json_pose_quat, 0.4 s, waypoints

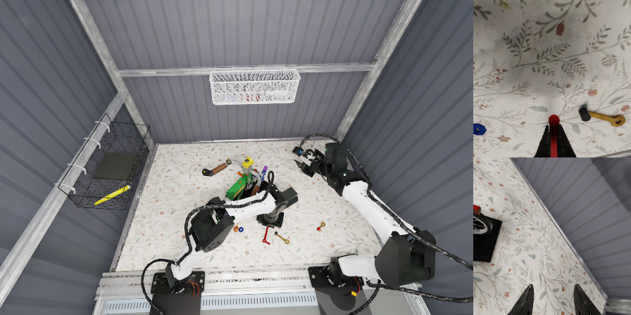R 409 -202 247, 79 40 -47, 61 -56 56, 40. L 200 -65 48, 1 -2 -100, -35 -94 2, 7. Camera -118 74 898, 64 -1 -77, -3 -100 -1
{"right": {"position": [0.409, -0.202, 0.247], "rotation": [0.056, 0.718, 0.467, 0.513], "gripper": 0.040}, "left": {"position": [0.200, -0.065, 0.048], "rotation": [0.011, 0.984, -0.179, 0.008], "gripper": 0.007}}

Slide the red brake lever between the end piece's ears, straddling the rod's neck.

{"right": {"gripper": 0.039}, "left": {"position": [0.167, -0.091, 0.119], "rotation": [0.051, 0.993, -0.101, 0.033], "gripper": 0.000}}
